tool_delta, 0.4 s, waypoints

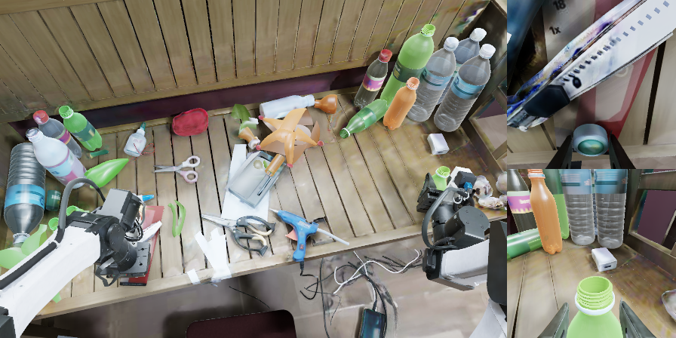R 461 741 391, 22 14 96, 97 0 -22, 45. L -268 778 180, -1 100 -2, 100 1 6, 32. Camera 797, 0 87 49, 100 0 0

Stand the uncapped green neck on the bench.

R474504500499494500497 L502501499500501500497
